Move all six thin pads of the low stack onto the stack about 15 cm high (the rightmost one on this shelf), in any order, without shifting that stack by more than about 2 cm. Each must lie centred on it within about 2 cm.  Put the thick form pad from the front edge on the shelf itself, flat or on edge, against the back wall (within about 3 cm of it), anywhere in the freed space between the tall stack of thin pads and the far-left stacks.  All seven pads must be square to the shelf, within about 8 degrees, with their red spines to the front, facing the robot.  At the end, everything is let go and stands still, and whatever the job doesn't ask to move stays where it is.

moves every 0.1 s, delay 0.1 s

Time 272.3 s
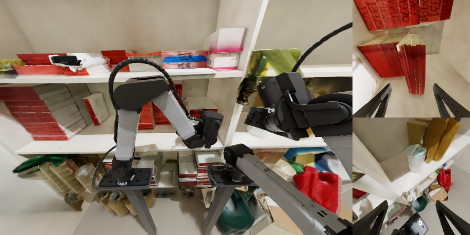C530 R585553330550552569580503440093 L533566370509504600511401503079

L506499476500511504500
L511500478500514507500
L515502483500516509500
L513507486501517514500
L514508488501517516500
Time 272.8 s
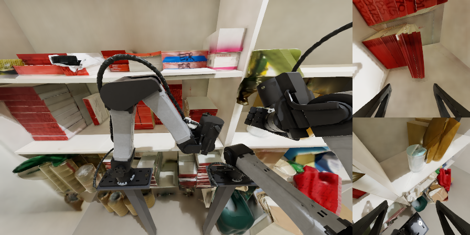C530 R585553330550552569580503440093 L535567362523506597523403500079

L513509490502517518500
L512508492502516519500
L511508494503516520500
L510507496503515521500
L510507496504516521500
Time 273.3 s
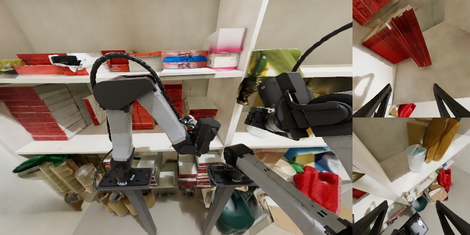C530 R585553330550552569580503440093 L539572358539513591550414491079

L509506499504515521500
L509503500505515521500
L510501500506515521500
L511497499507516520500
L512494498508517519500
